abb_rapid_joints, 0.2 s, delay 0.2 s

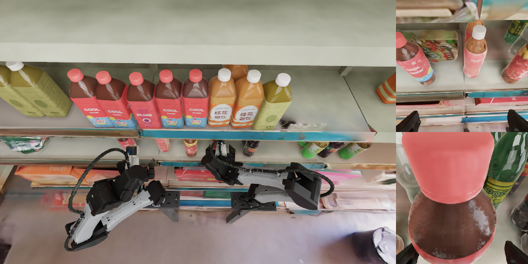R joints 65 66 25 -8 57 41, 231 -67 447, 91 -3 -42, -1 -100 5, 93. L joints -53 9 53 -91 -41 -35, 106 270 560, 84 -3 -54, -2 -100 2, 93. Camera -185 31 1297, 51 1 -86, 2 -100 0
T_ROB_R: MoveAbsJ [64.9,66.2,24.8,-8.3,56.8,41.4], vmax, fine, tool0;
T_ROB_R: g_MoveTo 93.2;
T_ROB_L: MoveAbsJ [-53.3,8.6,53.3,-90.7,-40.7,-35.2], vmax, fine, tool0;
T_ROB_L: g_MoveTo 93.2;

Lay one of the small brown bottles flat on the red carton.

T_ROB_R: MoveAbsJ [60.8,67.7,25.6,-1.7,52.8,36.0], vmax, fine, tool0;
